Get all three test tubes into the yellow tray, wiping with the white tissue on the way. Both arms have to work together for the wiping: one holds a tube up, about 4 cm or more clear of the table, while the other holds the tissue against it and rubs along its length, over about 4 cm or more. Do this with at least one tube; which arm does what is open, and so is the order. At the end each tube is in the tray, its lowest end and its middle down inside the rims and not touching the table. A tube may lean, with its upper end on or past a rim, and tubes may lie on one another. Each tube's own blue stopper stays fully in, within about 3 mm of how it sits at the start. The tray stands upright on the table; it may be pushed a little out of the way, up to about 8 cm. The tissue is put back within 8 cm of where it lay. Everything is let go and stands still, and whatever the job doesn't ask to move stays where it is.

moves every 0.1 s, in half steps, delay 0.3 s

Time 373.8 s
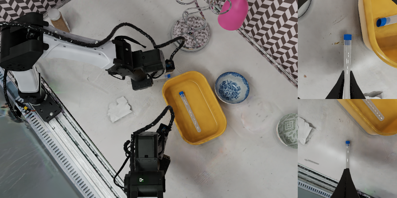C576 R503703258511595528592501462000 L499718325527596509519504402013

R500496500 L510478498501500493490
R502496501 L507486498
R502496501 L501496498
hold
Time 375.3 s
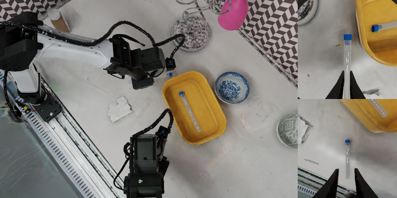C576 R502709256512595528592500461038 L500715325530595510519504402013

R497546497
R497542497
R499542492
R499540489
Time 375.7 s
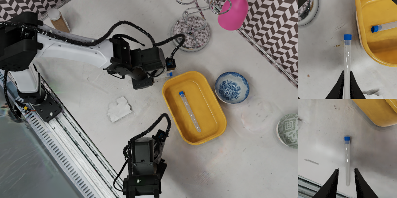C576 R501716255512595528591500459038 L501715325531595510519504402013

R498538490
R496536489
R498538487
R499536486
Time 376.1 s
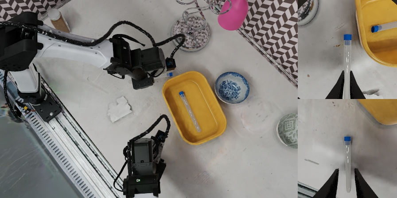C576 R501720255513595529591501459038 L500715325531595510519504402013

R499530486
R499524486
R499520489
R499520486494502498500
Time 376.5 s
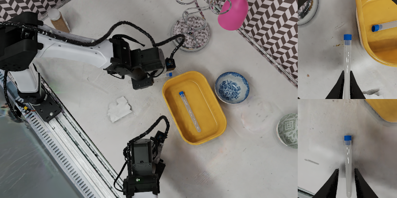C576 R501722255513595529591501459038 L500715325530595510519504402013

R500520484494502498500
R500520484494502498500
R500518484494502498500
R501512490
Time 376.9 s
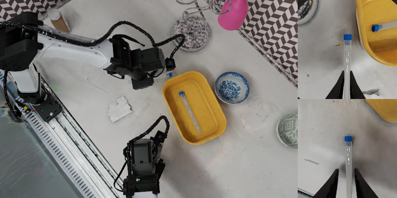C576 R501723255513595530591501458038 L500715325530595510519504402013

R500504497
R500504497
R500504497
R500504497499500502463
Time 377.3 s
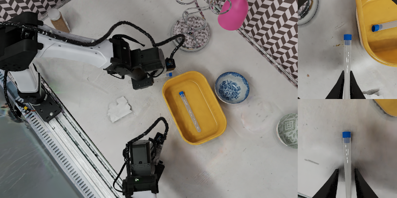C576 R501724254514595528591499458038 L500715325530595510519504402013

R500504497499500502463
R497502495497500503484
R495502493497500503489
R495502493497500503489
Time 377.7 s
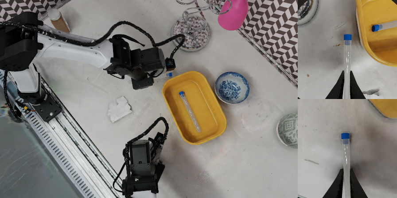C576 R501724254515595528590498457013 L500715325530595510519504402013

R495502493497500503489
R495502493
R495502493
R495502493
R497502495
R497502495
R497500497
R497500497
hold
R498470496499492502490 L500484500
R497440497499486502490 L500470500502502501490
R500412500499482502490 L502456501503504500490
R502420513504484498490 L507452501
R509416518504480498490 L508454506505510494490
